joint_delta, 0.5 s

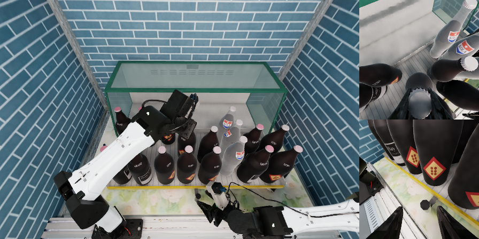R joints 92 47 18 -5 34 35, 88 -45 138, 55 69 -46, 70 -69 -20, 55. L joints -44 94 106 -59 -6 -8, 316 18 321, 55 -40 -73, -57 -82 1, 27. Camera -61 61 798, 65 -2 -76, -1 -100 1

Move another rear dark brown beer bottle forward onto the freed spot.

R500500500500500500499 L499489470582486500473
